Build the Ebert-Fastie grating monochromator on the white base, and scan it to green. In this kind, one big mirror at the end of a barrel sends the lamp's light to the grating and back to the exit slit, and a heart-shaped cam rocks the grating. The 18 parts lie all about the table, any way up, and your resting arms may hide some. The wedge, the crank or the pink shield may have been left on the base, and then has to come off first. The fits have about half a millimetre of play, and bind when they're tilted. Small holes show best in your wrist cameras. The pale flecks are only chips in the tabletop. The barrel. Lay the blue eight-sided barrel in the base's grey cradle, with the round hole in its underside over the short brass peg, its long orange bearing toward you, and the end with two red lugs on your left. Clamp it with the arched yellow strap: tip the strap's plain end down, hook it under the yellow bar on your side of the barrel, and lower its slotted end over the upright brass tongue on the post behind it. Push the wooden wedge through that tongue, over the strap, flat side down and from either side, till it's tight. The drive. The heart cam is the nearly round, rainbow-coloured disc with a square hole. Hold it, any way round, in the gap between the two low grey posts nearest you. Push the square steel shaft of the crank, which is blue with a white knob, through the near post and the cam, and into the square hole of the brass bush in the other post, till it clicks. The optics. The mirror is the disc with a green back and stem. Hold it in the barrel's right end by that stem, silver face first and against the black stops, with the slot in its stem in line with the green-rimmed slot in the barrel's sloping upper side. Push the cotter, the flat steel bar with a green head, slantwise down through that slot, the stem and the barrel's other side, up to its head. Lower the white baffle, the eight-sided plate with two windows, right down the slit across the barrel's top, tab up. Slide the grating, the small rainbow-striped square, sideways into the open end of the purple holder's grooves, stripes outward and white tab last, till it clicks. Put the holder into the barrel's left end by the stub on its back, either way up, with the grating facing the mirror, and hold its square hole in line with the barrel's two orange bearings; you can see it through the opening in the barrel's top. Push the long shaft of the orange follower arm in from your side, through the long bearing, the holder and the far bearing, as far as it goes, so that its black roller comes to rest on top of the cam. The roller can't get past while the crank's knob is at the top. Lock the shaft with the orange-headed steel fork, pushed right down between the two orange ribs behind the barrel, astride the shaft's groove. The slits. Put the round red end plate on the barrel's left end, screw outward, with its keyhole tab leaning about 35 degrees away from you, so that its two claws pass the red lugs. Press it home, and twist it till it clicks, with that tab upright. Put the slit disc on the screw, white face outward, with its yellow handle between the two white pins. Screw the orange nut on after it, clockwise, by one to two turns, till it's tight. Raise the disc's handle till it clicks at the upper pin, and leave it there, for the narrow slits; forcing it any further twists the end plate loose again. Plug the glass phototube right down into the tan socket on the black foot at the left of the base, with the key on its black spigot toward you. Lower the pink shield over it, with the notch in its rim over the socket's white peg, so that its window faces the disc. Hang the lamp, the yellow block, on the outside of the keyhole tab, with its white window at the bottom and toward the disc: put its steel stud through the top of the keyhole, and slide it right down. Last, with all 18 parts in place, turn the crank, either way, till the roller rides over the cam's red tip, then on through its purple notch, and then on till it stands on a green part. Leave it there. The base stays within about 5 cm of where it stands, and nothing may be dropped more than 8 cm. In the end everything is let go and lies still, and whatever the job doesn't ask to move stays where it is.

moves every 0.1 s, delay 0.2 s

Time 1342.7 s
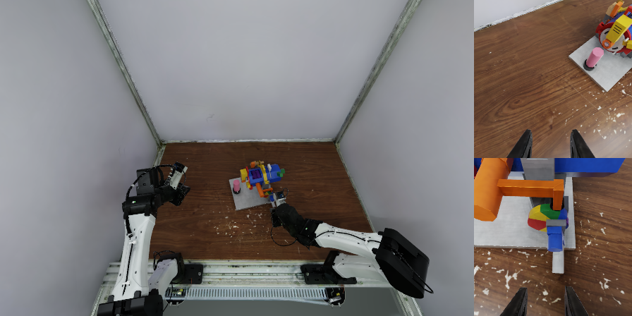C550 R541711346481565574597501523037 L445668349532568566589502454038

R509508501500502496500 L487507490500488499500
R509507501500502497500 L488504491501489500500
R509507501500502497500 L489501494502489500500
R509507501500502497500 L488502495501490500500
